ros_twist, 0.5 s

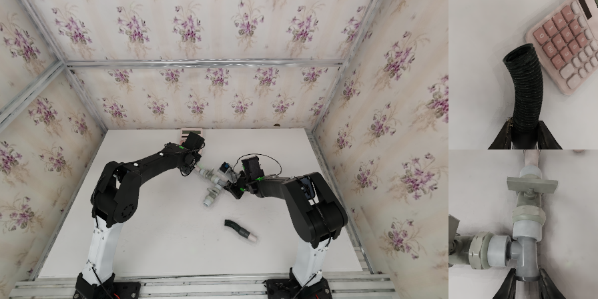R 380 -87 27, 36 60 -71, 85 -53 -2, 25. L 496 85 41, 52 9 -85, 70 -62 36, 27. Camera -57 -60 791, 64 -2 -77, -2 -100 1

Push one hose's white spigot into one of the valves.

right_twist: {linear: {x: 0.000, y: 0.000, z: 0.000}, angular: {x: 0.00, y: 0.00, z: 0.00}}
right_gripper: {position: 0.000}
left_twist: {linear: {x: -0.011, y: -0.018, z: 0.004}, angular: {x: 0.00, y: 0.00, z: -0.04}}
left_gripper: {position: 0.000}
